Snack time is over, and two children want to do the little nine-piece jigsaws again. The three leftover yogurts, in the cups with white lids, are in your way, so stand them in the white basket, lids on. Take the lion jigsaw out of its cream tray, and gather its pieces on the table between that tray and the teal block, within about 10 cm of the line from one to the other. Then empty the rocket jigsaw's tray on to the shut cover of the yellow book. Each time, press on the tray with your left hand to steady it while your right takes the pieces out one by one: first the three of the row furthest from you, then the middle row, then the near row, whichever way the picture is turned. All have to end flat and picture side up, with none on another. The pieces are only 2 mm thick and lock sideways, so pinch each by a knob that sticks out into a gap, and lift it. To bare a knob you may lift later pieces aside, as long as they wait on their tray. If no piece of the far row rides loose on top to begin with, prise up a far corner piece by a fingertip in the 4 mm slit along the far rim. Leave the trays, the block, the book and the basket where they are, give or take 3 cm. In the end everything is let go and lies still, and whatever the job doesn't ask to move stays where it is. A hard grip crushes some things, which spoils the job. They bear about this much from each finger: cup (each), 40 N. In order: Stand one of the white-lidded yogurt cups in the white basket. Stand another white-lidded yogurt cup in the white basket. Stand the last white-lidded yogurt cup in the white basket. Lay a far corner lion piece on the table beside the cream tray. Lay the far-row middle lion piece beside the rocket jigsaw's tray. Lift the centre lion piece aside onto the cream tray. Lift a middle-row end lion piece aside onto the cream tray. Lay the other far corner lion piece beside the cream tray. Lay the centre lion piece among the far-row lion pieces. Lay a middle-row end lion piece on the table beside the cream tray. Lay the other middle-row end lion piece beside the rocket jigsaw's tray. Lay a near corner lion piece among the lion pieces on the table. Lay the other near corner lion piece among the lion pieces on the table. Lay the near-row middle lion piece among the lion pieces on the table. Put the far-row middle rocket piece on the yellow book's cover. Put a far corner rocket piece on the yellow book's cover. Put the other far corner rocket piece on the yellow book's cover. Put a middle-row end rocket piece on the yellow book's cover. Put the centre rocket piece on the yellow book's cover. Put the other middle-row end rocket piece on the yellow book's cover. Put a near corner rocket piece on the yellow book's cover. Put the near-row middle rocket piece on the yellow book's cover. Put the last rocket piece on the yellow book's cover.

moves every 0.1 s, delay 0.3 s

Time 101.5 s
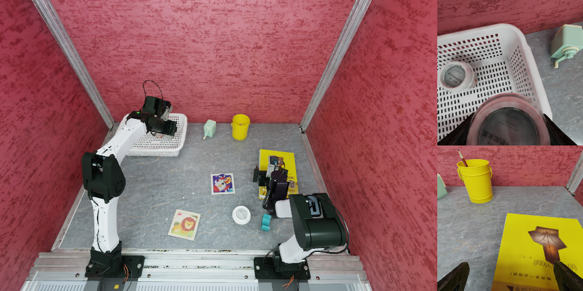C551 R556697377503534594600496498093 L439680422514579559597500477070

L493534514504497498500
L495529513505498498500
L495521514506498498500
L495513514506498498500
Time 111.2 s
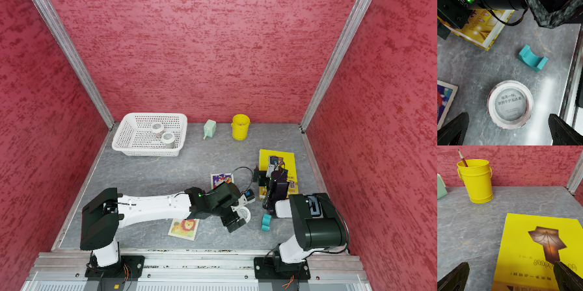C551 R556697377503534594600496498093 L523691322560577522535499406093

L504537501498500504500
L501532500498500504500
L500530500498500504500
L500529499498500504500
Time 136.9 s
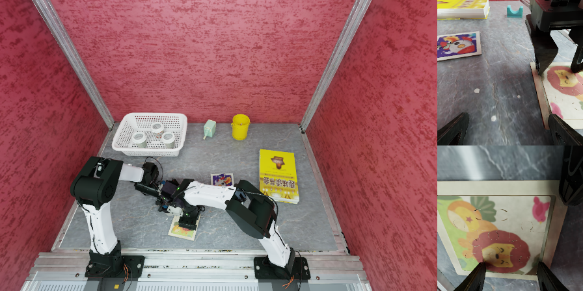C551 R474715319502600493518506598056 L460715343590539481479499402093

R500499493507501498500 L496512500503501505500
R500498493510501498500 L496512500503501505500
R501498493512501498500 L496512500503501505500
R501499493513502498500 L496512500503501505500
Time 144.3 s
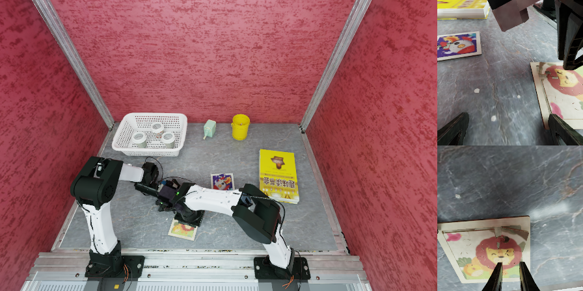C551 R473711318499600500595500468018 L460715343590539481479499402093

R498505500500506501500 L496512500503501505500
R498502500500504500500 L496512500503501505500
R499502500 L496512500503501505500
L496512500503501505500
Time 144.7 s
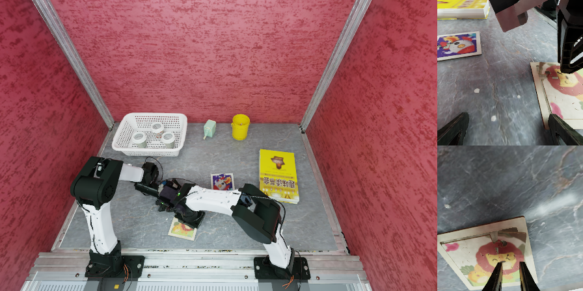C551 R473712317498600500591502458018 L460715343590539481479499402093

L496512500503501505500
L497512500503501505500
L497512500503501505500
L496512500503501505500
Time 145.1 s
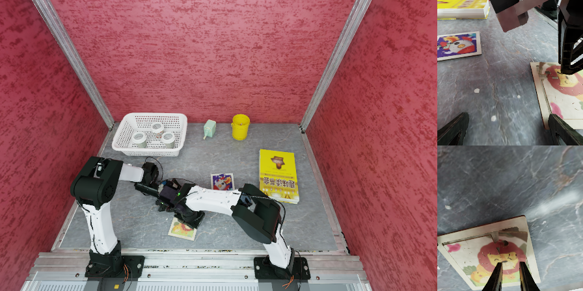C551 R472712317497600500590502456018 L460715343590539481479499402093

L496512500503501505500
L496512500503501505500
L496512500503501505500
R500502501 L496512500503501505500
L496512500503501505500
L496512500503501505500
R501502500 L496512500503501505500
L496512500503501505500
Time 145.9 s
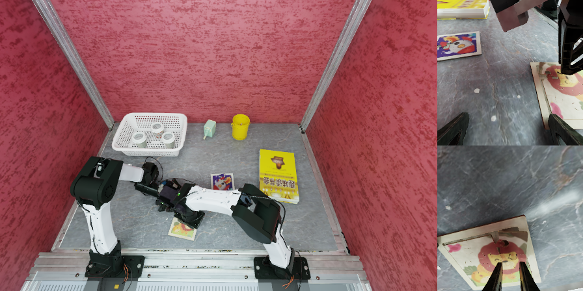C551 R472712318497600500590502456018 L460715343590539481479499402093

L497512500503501505500
L497512500503501505500
R502505499 L496512500503501505500
R502509497499500497500 L496512500503501505500
R503512497499500497500 L496512500503501505500
R504513498499501496500 L496512500503501505500
R502508498 L496512500503501505500
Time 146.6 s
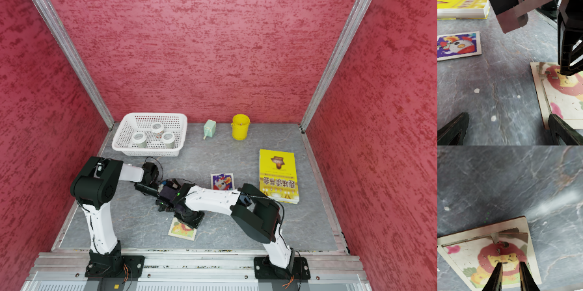C551 R472713318498600499590501456018 L460715343590539481479499402093

R502506498 L496512500503501505500
R502506499 L496512500503501505500
R502506499 L496512500503501505500
R502506499 L497512499503501505500
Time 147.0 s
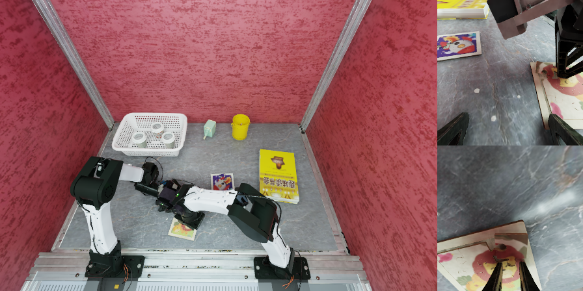C551 R473715317500600499589499455018 L460715343590539481479499402093

R502506499 L497512499503501505500
R502506498500500499495 L496512500503501505500
R502506499500500499495 L496512500503501505500
R503505498500499498492 L496512500503501505500
R504505498499499498494 L496512500503501505500
R505505497499499498495 L496512500503501505500
R506504496498500497495 L496512500503501505500
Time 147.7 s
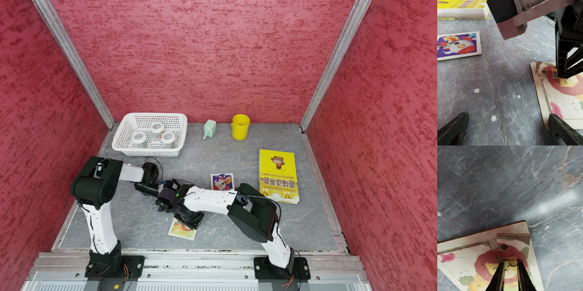C551 R472715318499600499589501455010 L460715343590539481479499402093

R506504497498500497495 L496512500503501505500
R506504497498499497495 L496512500503501505500
R505500497499499497505 L497512500503501505500
R505497497 L497512500503501505500
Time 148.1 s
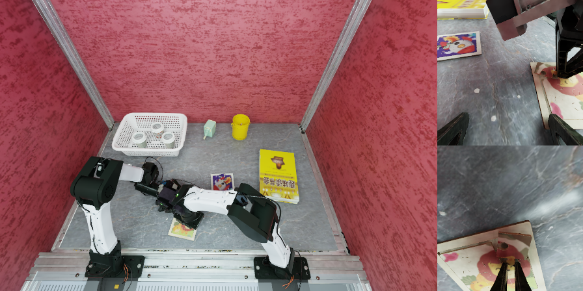C551 R472715318499600500589501455008 L460715342590539481479499402093

R505491497 L496512500503501505500
R505485497 L496512500503501505500
R505485497 L496512500503501505500
R503486497 L496512500503501505500
R498486499 L496512500503501505500
R495486500500500503500 L496512500503501505500
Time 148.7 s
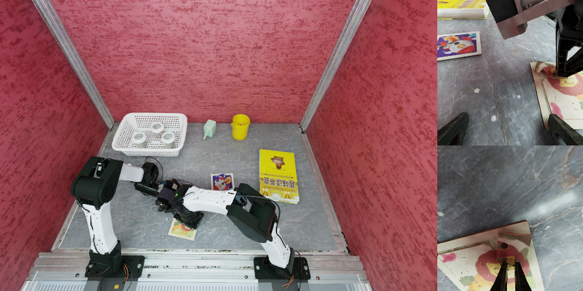C551 R473715317503600499589497455008 L460715342590539481479499402093

R494486501500500504500 L497512500503501505500
R493486501500500504500 L496512500503501505500
R493487501500500504500 L496512500503501505500
R494489501500500504500 L496512500503501505500
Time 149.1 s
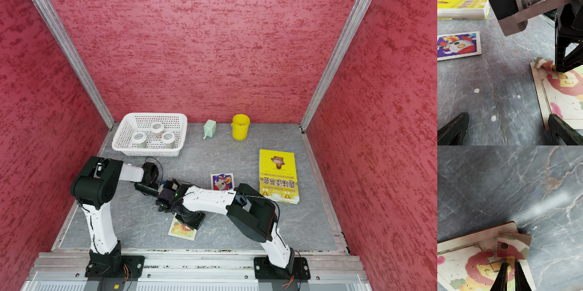C551 R475714317505600498589495455008 L460715342590539481479499402093

R496491500500500503500 L497512500503501505500
R498493499 L496512500503501505500
R498493500500500503500 L496512500503501505500
R497493500 L496512500503501505500
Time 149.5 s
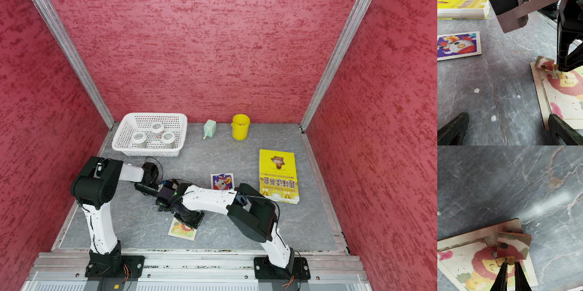C551 R474713317504600499589496455008 L460715342590539481479499402093

R498495500 L496512500503501505500
L496512500503501505500
L496512500503501505500
L497512500503501505500
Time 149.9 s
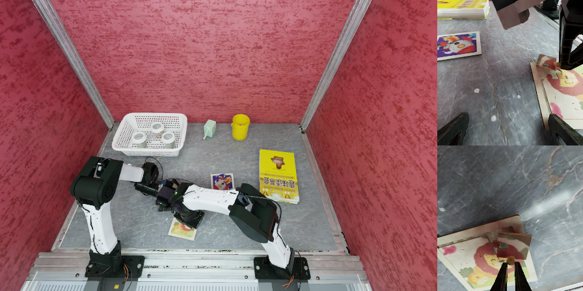C551 R473711317502600499589498455008 L460715342590539481479499402093

L497512500503501505500
L496512500503501505500
L496512500503501505500
L496512500503501505500
L496512500503501505500
L496512500503501505500
L496512500503501505500
L497512500503501505500
L496512500503501505500
R501502500 L496512500503501505500
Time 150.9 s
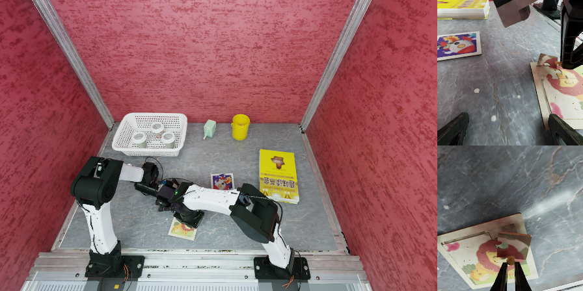C551 R473711317501600499589499455008 L460715342590539481479499402093

R513503509500493499500 L496512500503501505500
R524504519500486499500 L497512500503501505500
R523503518500486500500 L496512500503501505500
R522500523501484501500 L496512500503501505500
R517499521501482502500 L496512500503501505500
R518500520501481501500 L497512500503501505500
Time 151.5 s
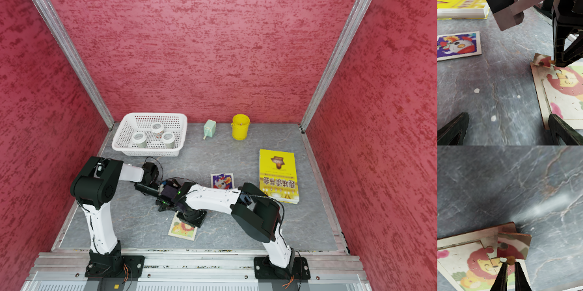C551 R479713320503600497592496462008 L460715342590539481479499402093

R512500514501485501500 L496512500503501505500
R508504511501489501500 L496512500503501505500
R505508508501491501500 L496512500503501505500
R503508507501494501500 L496512500503501505500
